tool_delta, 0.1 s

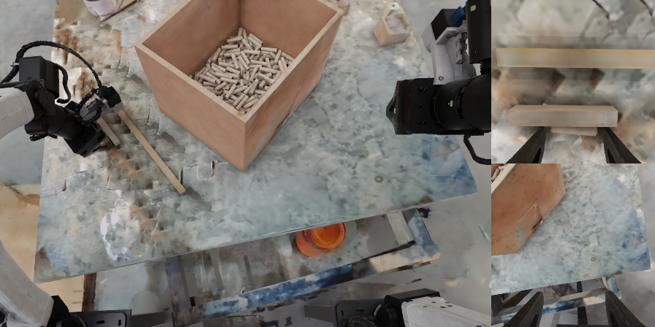R 251 427 257, -3 89 46, 100 2 4, 60. L -320 727 356, 25 95 20, 65 -1 -76, 56. Camera 741, 2 93 37, 100 -2 0

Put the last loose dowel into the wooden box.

R500500500500500500501 L499502503499500500501
